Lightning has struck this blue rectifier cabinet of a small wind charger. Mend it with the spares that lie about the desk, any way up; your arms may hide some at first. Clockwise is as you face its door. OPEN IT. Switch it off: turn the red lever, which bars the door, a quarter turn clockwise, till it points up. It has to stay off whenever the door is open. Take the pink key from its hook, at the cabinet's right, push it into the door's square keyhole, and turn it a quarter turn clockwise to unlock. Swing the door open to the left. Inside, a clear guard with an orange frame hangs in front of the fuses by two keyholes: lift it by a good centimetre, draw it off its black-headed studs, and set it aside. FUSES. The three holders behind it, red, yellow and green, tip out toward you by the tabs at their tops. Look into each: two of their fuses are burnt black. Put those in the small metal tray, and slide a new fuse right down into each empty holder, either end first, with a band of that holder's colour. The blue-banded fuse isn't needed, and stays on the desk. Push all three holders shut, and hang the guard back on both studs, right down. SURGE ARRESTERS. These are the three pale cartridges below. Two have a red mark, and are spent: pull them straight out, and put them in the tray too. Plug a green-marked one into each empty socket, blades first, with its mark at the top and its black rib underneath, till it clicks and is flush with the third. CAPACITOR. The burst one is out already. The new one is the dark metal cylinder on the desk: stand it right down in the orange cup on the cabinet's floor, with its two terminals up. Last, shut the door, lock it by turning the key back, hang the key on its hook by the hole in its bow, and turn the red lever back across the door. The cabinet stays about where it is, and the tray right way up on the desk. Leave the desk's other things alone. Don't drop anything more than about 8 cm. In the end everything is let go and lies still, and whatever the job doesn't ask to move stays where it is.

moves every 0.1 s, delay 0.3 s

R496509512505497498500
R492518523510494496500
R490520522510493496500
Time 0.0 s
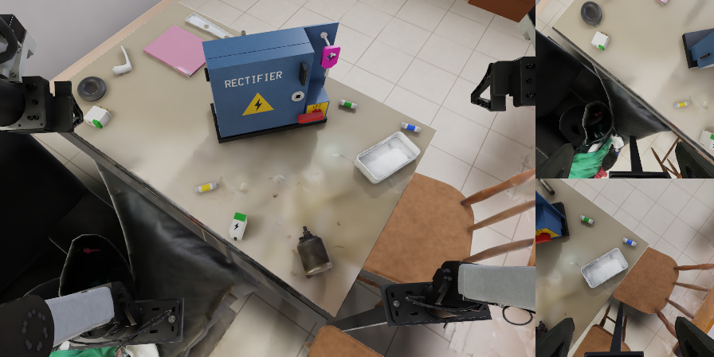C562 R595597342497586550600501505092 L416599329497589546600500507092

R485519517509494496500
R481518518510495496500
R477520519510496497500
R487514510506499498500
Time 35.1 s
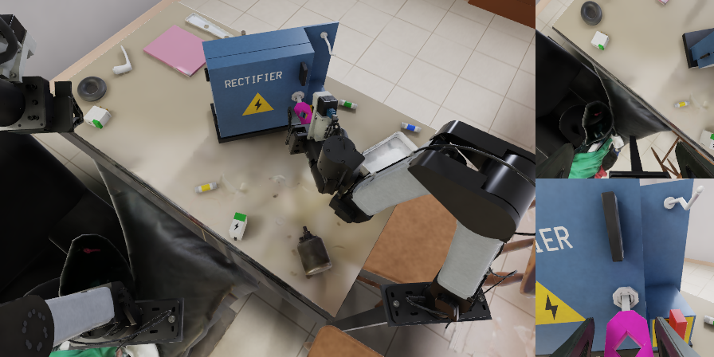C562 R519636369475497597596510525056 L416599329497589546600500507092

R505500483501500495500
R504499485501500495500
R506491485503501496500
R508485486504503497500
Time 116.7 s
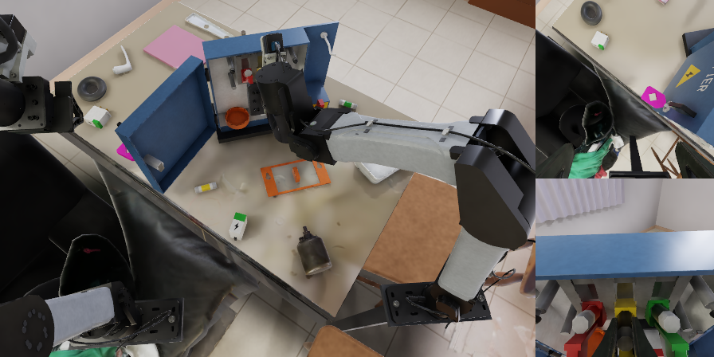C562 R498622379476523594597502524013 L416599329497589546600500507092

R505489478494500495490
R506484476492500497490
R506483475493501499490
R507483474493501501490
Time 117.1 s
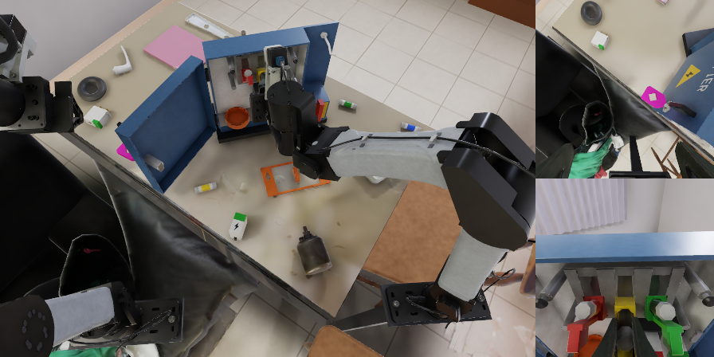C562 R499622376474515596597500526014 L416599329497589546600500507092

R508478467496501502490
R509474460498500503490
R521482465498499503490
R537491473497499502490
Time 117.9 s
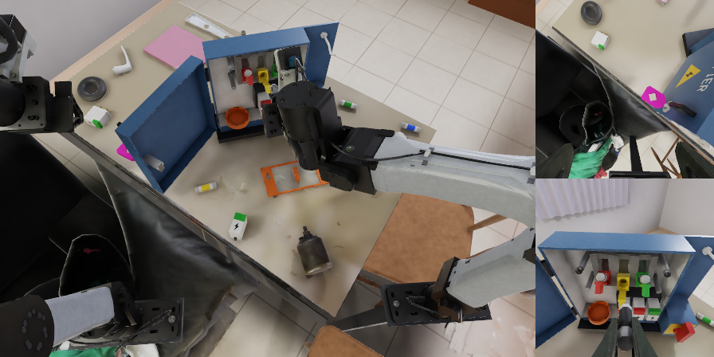C562 R506613360473526593596497529013 L416599329497589546600500507092

R539517495495493499490
R537517494496491499490
R536519494495491498490
R534520493495490498490
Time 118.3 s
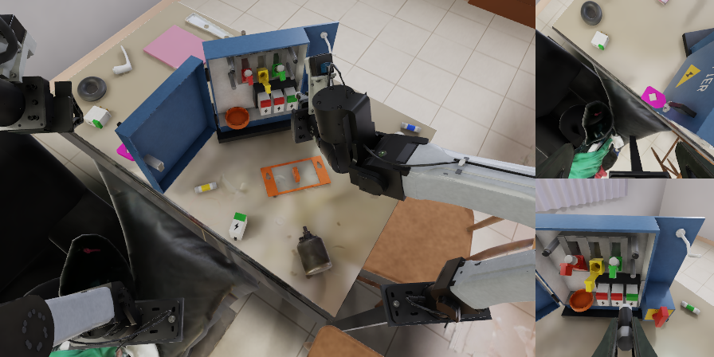C562 R519618360473531591596498529013 L416599329497589546600500507092

R533521493495490498490
R533522492495489498490
R533522491495489498490
R532522490495488498490
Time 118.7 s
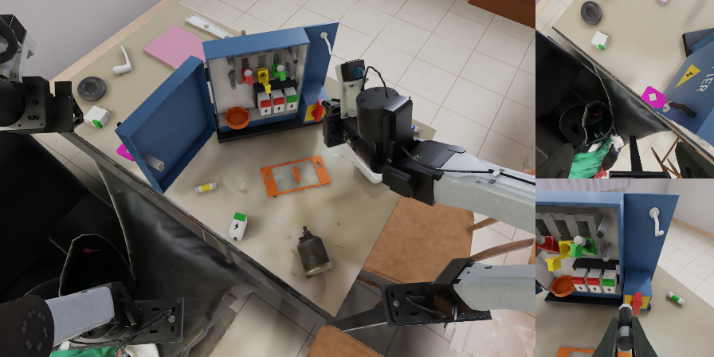C562 R532623360470536588594498533014 L416599329497589546600500507092

R530522490495488498490
R529524489494487497490
R529525489494487497490
R528524488495487498490
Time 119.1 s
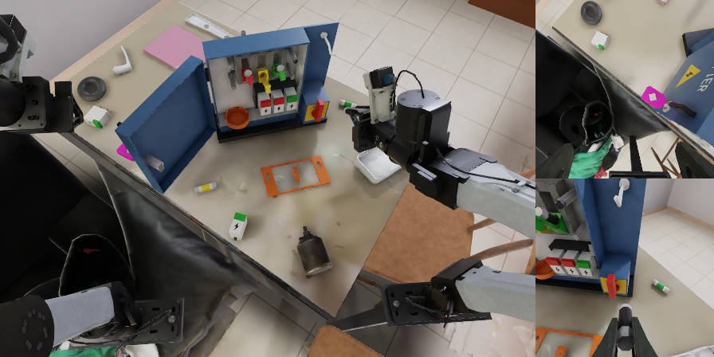C562 R545629361467540585593498537014 L416599329497589546600500507092

R528523488495487498490
R527523488495486498490
R526523488496486498490
R524527488495486499490
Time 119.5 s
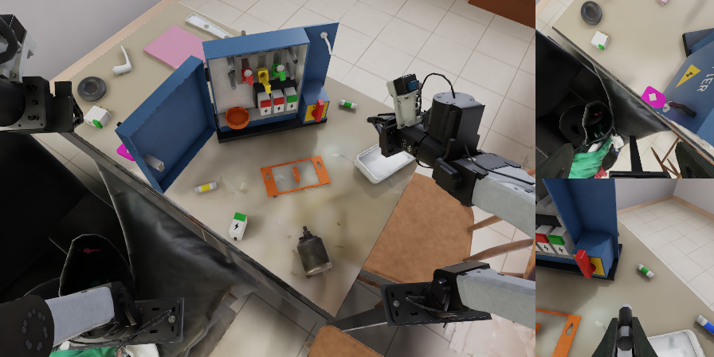C562 R560636361464547580591498542014 L416599329497589546600500507092

R524530488494486499490
R522530488494486499490
R511529490497488500490
R501524494501490500490
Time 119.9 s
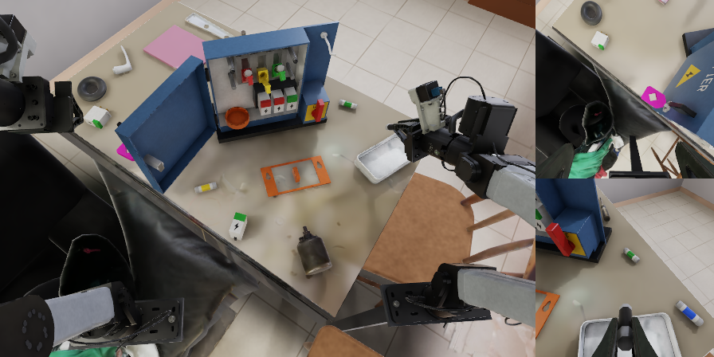C562 R572641361461551577588498547014 L416599329497589546600500507092

R495519494502492501490
R494524489499495502490
R494523489498496502490
R494522489497497502490
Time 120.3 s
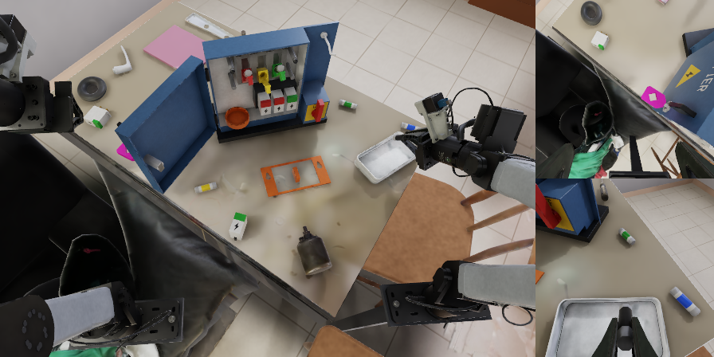C562 R580651361456555571584498554014 L416599329497589546600500507092

R495520490497498502490
R495517490497498502490
R495514490497498502490
R495514490497498502490
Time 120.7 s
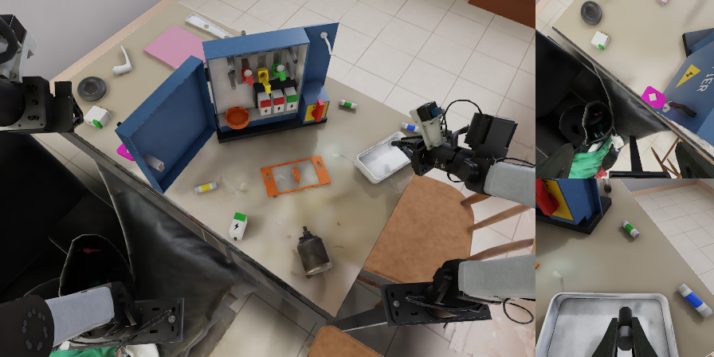C562 R579657360455555571583497556014 L416599329497589546600500507092

R496514491498498502490
R495515490497498503490
R495513489497498503490
R495509489497499503490
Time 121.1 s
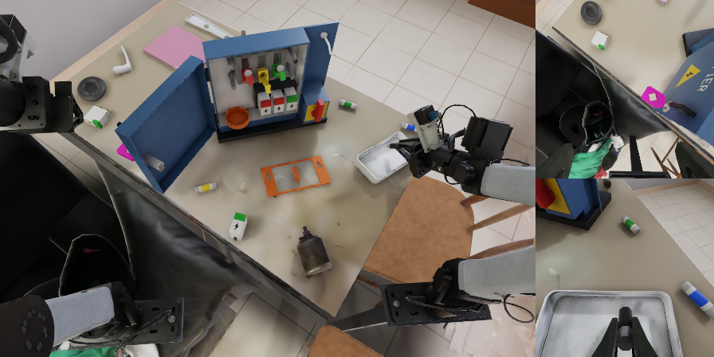C562 R579659361455555570583497556014 L416599329497589546600500507092

R496507490498499502490
R496506490498499502514
R496506490498499502512
R496506491498499502509
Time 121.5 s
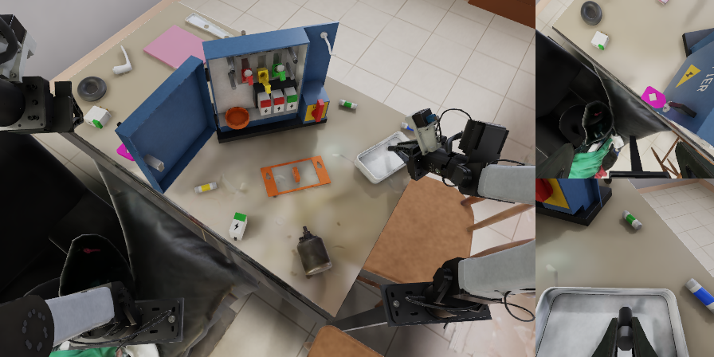C562 R579661360454555570583497556014 L416599329497589546600500507092

R496504493
R498501496
R498500498
hold
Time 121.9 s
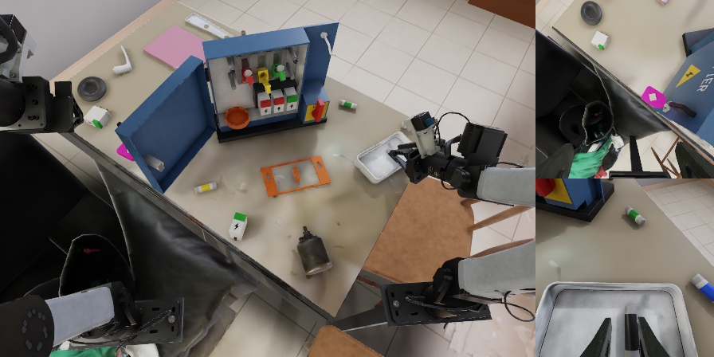C562 R579663359454555569582499557025 L416599329497589546600500507092

hold
hold
hold
hold
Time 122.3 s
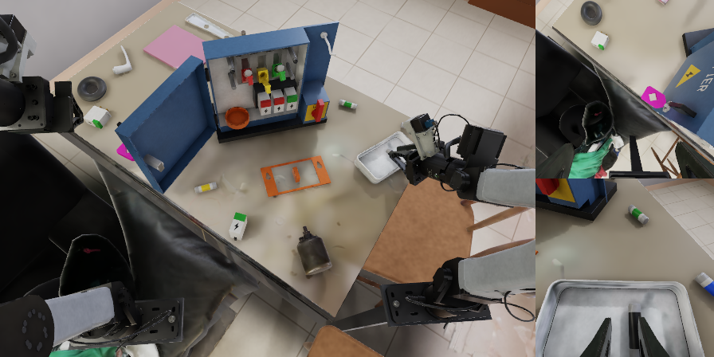C562 R578663358453555569582500557025 L416599329497589546600500507092

hold
R500483500
R500467500
R493451505
R487441514506501499500
R476451515505503499500
R471463514502506499500
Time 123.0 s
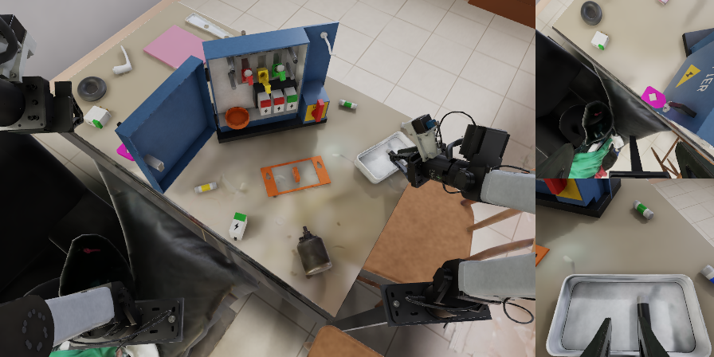C562 R577660355452558566582503557025 L416599329497589546600500507092

R470472513500509499500
R472473514500512499500
R473471516501514499500
R474470516501514499500
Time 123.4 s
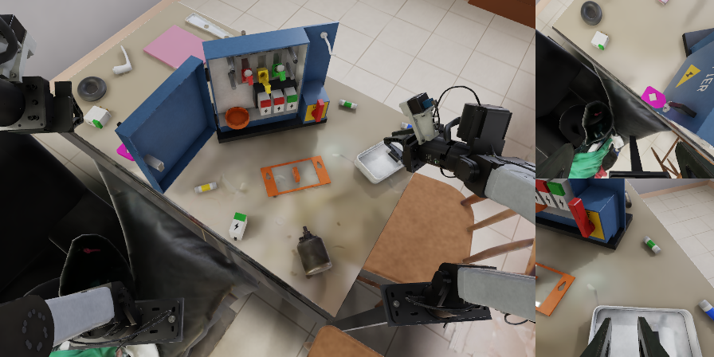C562 R567646357450555567581501559025 L416599329497589546600500507092

R475470516501515499500
R474469517502515499500
R474470517502515499500
R474473517501514499500
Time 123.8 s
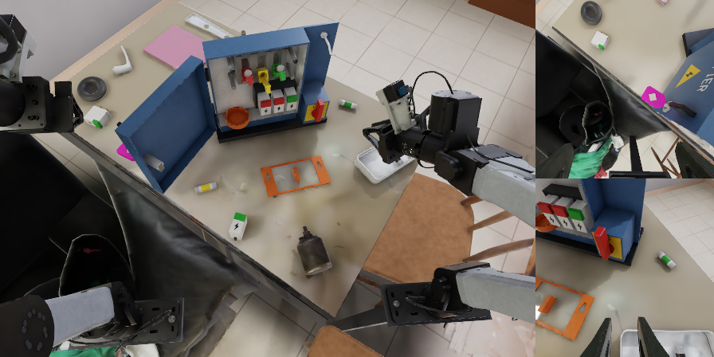C562 R554640358453556569583502555025 L416599329497589546600500507092

R473475516501514499500
R472474516501514499500
R471473516502514499500
R471472516502514499500
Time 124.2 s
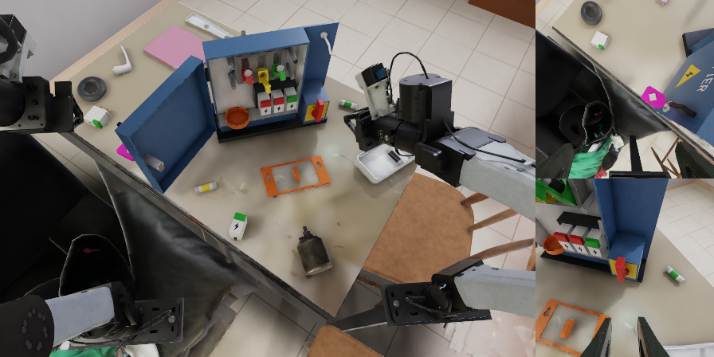C562 R544633360458556572587502550025 L416599329497589546600500507092

R471472515502514499500
R470471515503513500500
R469471515504513500500
R470472515503513500500
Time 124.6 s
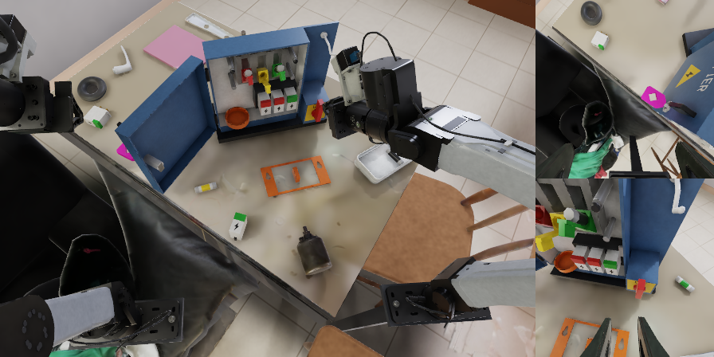C562 R530626362464557574590502543025 L416599329497589546600500507092

R471475515503512499500
R474477516503511500500
R477480515504510500500
R482484513503509500500
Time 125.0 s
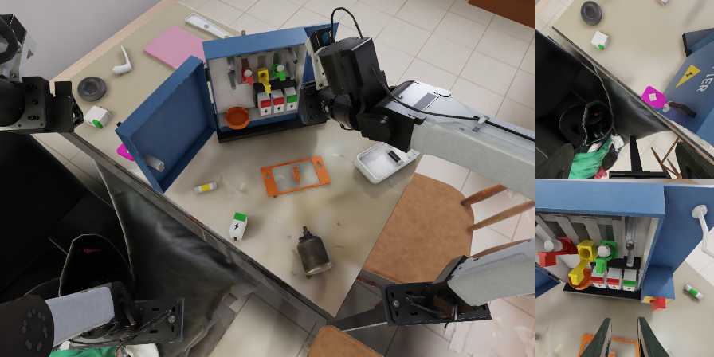C562 R520619364469557576593501537025 L416599329497589546600500507092

R488488510503508499500
R494493513503507499500
R497497514503505498500
R498500515503504498500
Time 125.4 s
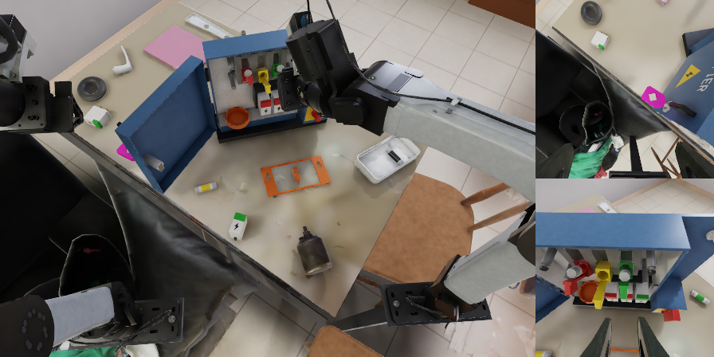C562 R510614367474557578595502531025 L416599329497589546600500507092

R499500515503504498500
R499499515503504498500
R500498517503504498500
R500497518503504499500
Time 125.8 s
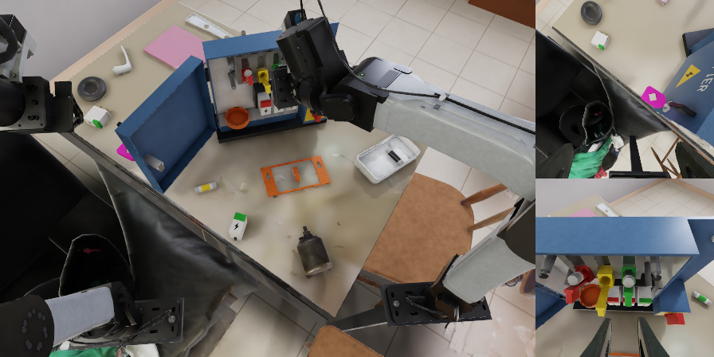C562 R509615369475557578596502529025 L416599329497589546600500507092

R501496516503503499500
R501495512503503499500
R500494510503502499500
R500495509503502498500
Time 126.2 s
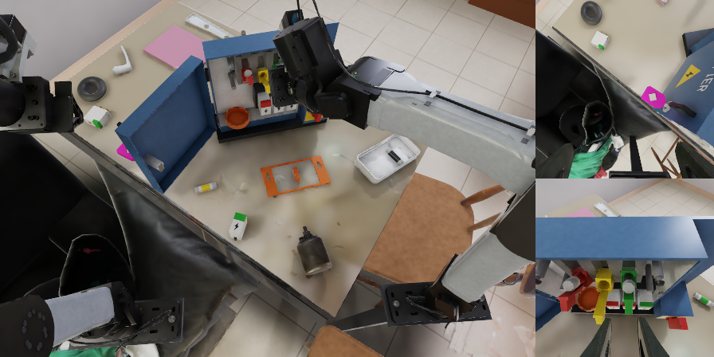C562 R508617371476557579596502528025 L416599329497589546600500507092

R500495509503502498500
R500495509503502498500
R501496508503502498500
R502497505502502498500
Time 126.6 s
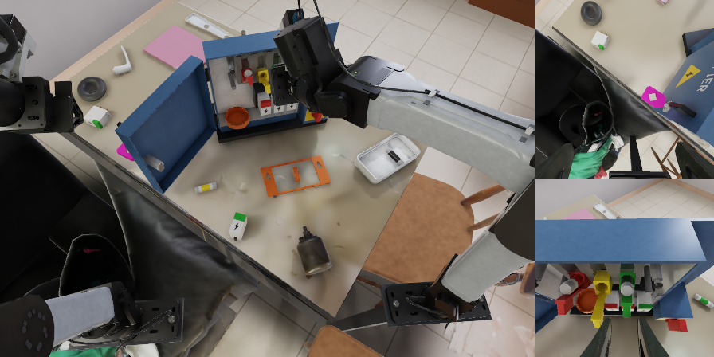C562 R508616372476557579596502527025 L416599329497589546600500507092

R502498503
R501499502
hold
hold
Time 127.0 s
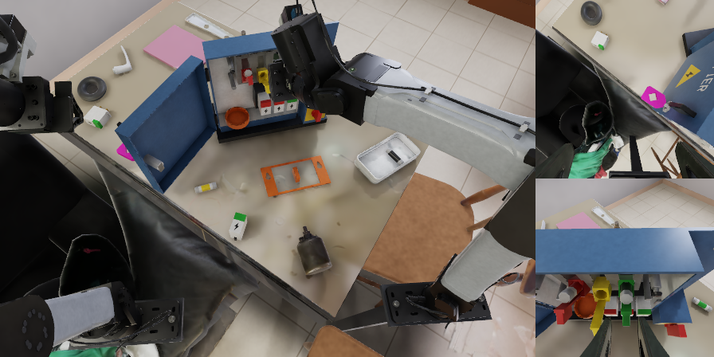C562 R508615374478555580597501526025 L416599329497589546600500507092

hold
hold
hold
R499504504
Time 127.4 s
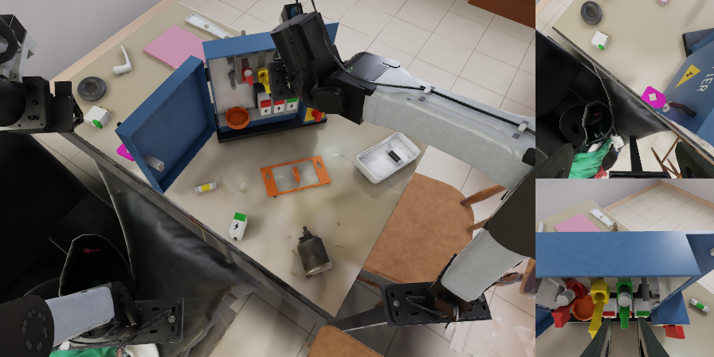C562 R508615374479555581597500525025 L416599329497589546600500507092

R498507508
R497510511
R495509512
R495504508
R494503507
R493502507500498502500
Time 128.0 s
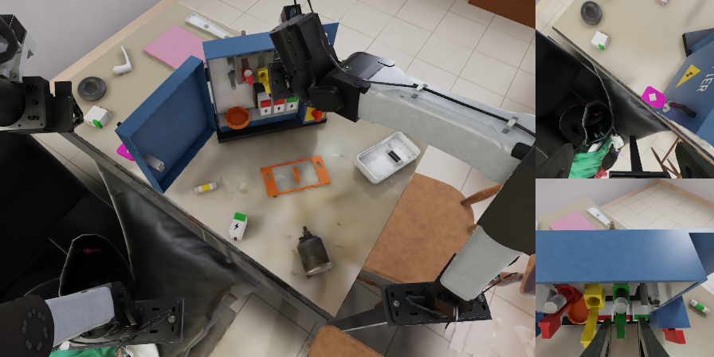C562 R508618377481556581597499524025 L416599329497589546600500507092

R493504507500498502500
R494504504
R494504503500497502500
R494503504500497502500
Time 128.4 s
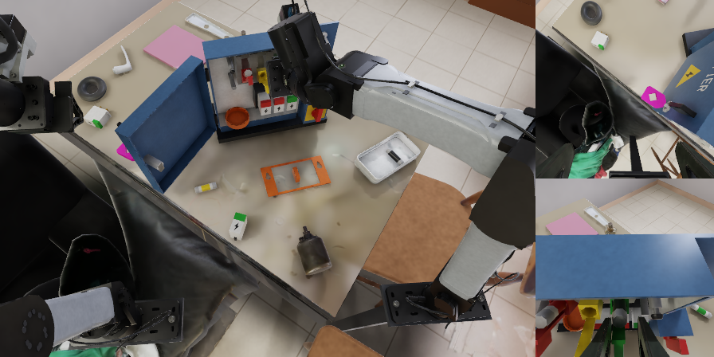C562 R508619380481555581597498523025 L416599329497589546600500507092

R494505505
R494507505
R494504503
R495500501
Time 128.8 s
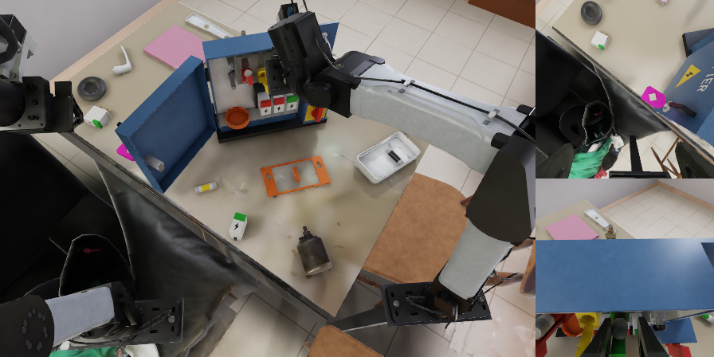C562 R508620382481555582597499524025 L416599329497589546600500507092

R495498500
R495498500
R496499500
R497500499
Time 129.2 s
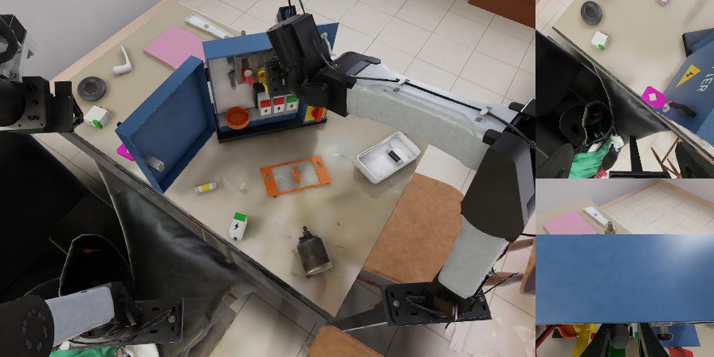C562 R507622383481555581597498524025 L416599329497589546600500507092

hold
hold
hold
hold
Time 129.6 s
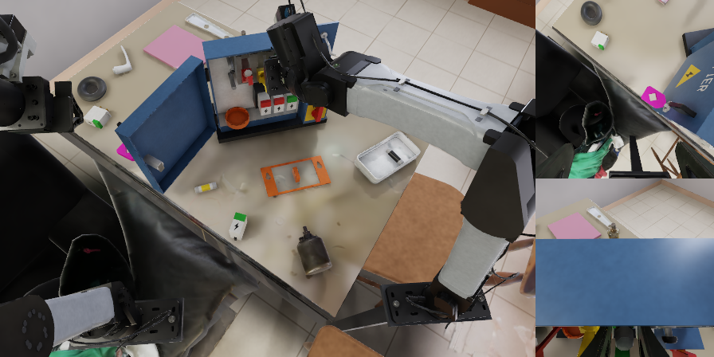C562 R506621383479555581597500526025 L416599329497589546600500507092

R500500500500500500481
R500501500500500500481
R500501500500500500493
R502501500500501499494
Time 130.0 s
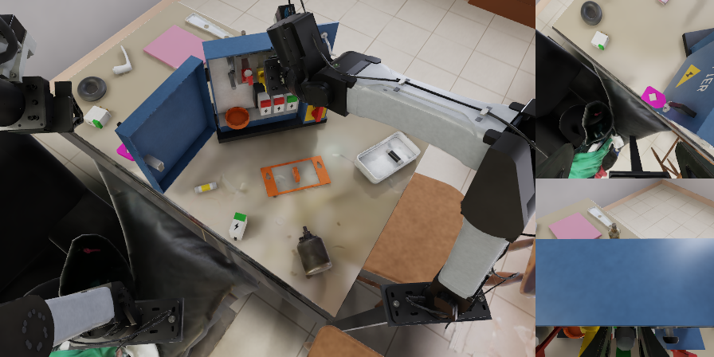C562 R506621383478555581597500526020 L416599329497589546600500507092

R502501500500501499494
R501502497506501501490
R499502493512500503490
R501503491516500503490
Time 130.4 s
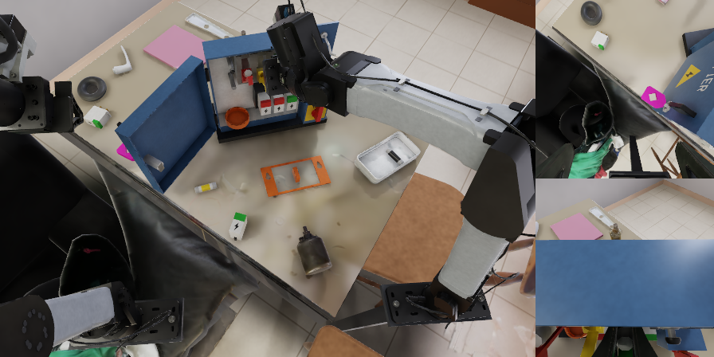C562 R506621383478555581596500527013 L416599329497589546600500507092

R502504491517500503490
R502505490517499503490
R502505490516499503490
R502506490516499503490
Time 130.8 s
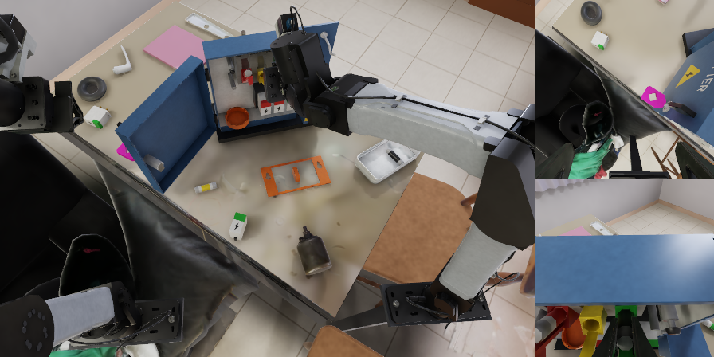C562 R506622382477542588597500525013 L416599329497589546600500507092

R502506490516498503490
R503501486507499500490
R505494483498499497490
R506488479494500496490
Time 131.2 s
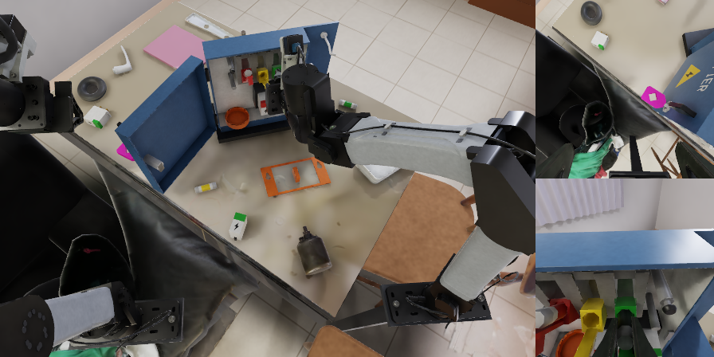C562 R506623380475520595597501525013 L416599329497589546600500507092

R506484477493500498490
R507484476493501499490
R507482475493501500490
R508477467496501502490
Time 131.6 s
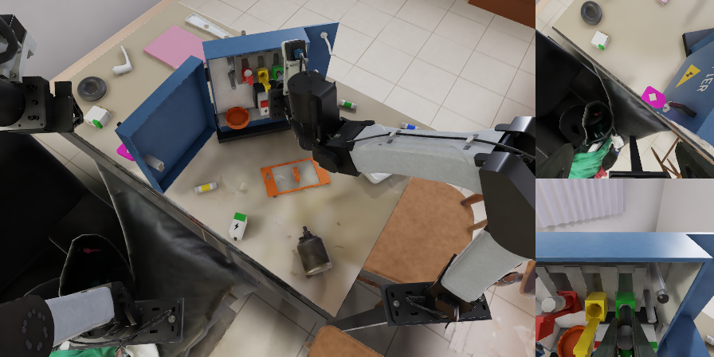C562 R507621377475521594596498526013 L416599329497589546600500507092

R508473460498500504490
R520482464498499503490
R535493472498498502490
R533502482497499501490
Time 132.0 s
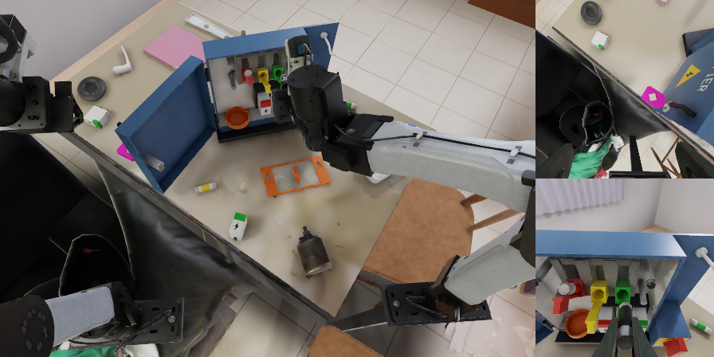C562 R509616369476529593596496526014 L416599329497589546600500507092

R533512489496497500490
R532520491495494500490
R536525492494492499490
R535523491495490499490
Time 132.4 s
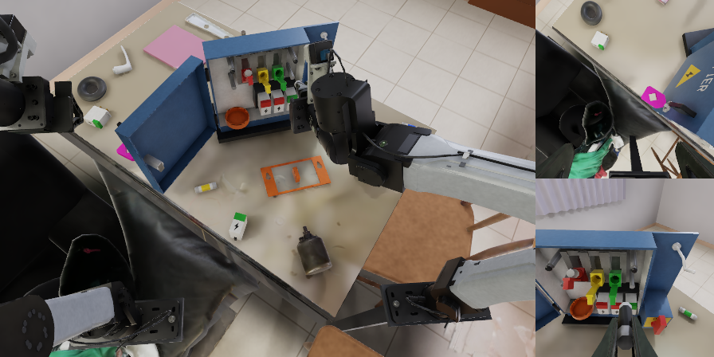C562 R517612361475530592596498527014 L416599329497589546600500507092

R533522490495489499490
R531523489495488498490
R529523489495488498490
R529525488495487498490
